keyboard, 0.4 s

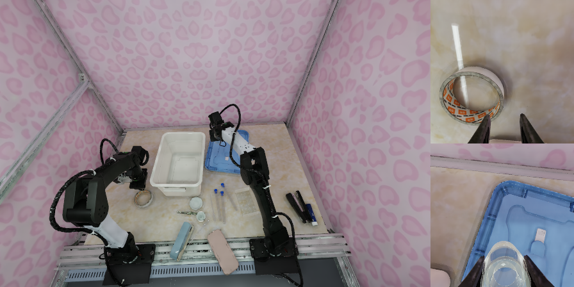R -9 798 708, -9 82 57, 99 0 15, 44. L -396 835 414, -10 99 -1, -8 0 100, 35. Camera 896, -2 77 63, 100 3 0

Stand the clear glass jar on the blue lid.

R> a1 f19 w3 x10 L> a5 f24 s1 q6 x1
